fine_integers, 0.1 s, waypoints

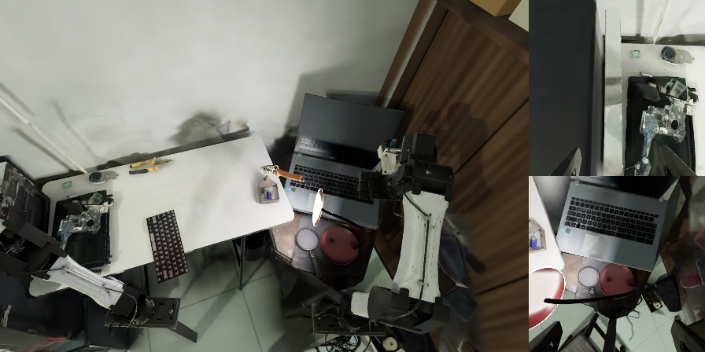R 277 -350 301, 46 2 -89, 0 -100 -3, 95. L 217 709 266, 52 21 -83, 38 -92 0, 66. Camera -143 -48 948, 57 1 -82, 3 -100 1
27697,-34979,30055,-30257,103,-7454,9458,21661,70893,26637,-28483,-5659,-8686,6635

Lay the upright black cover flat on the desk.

27690,-34974,30055,-30256,102,-7451,9460,21930,71804,26444,-28495,-5334,-9026,6662
